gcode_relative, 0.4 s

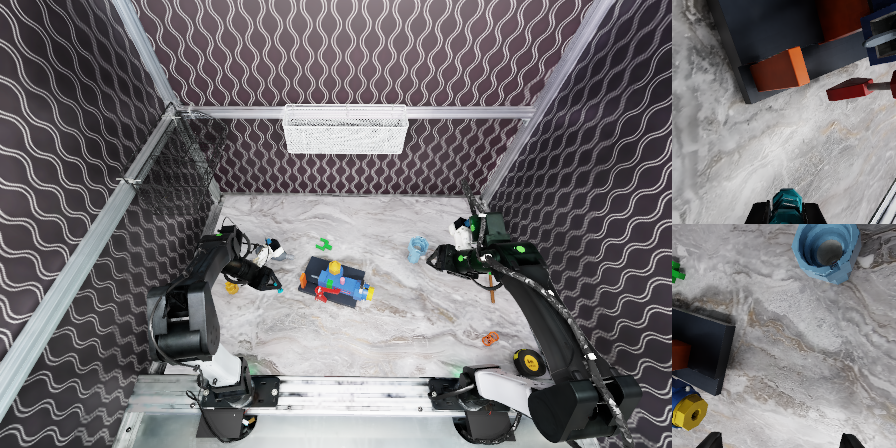R 284 -230 220, 42 32 -85, -6 -92 -38, 55. L 270 235 114, 2 -60 -80, -51 -69 51, 16. Camera -104 45 890, 62 1 -79, 1 -100 0

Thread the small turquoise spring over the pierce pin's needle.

T1 G91 G1 X0.0 Y0.0 Z0.0 A0.0 B0.0 C0.0 S56.2
T2 G91 G1 X12.1 Y-9.7 Z8.6 A-5.0 B12.1 C9.4 S0.0
